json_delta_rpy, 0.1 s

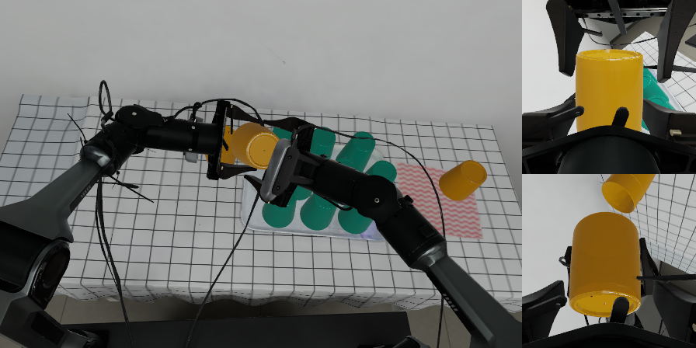R 325 -19 299, 54 73 -43, -79 25 -56, 95. L 362 -4 259, 15 -93 -33, -79 9 -61, 82. Camera 5 10 838, 45 -5 -89, 4 -100 8

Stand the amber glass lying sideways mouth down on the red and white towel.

{"right": {"position": {"x": 0.5, "y": -0.6, "z": 0.5}, "grip": 0.54}, "left": {"position": {"x": 0.3, "y": 0.9, "z": -2.1}, "rotation": {"roll": 0.4, "pitch": -0.3, "yaw": -0.1}, "grip": 0.41}}
